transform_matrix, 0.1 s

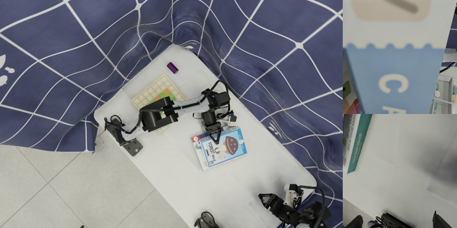R 261 -317 151, -8 44 -89, 13 -88 -45, 73. L 293 3 107, -41 -84 -37, -17 -33 93, 31. Camera 130 115 1234, 9 10 -99, 72 -69 0
right matrix: 0.988 0.132 -0.080 0.261 0.154 -0.882 0.445 -0.317 -0.011 -0.452 -0.892 0.151; gripper: 0.073
left matrix: 0.899 -0.165 -0.405 0.293 -0.438 -0.331 -0.836 0.003 0.004 0.929 -0.370 0.107; gripper: 0.031

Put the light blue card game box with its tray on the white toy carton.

right matrix: 0.988 0.133 -0.080 0.261 0.154 -0.887 0.435 -0.320 -0.013 -0.442 -0.897 0.149; gripper: 0.074
left matrix: 0.899 -0.155 -0.409 0.295 -0.437 -0.307 -0.845 0.002 0.006 0.939 -0.344 0.110; gripper: 0.000
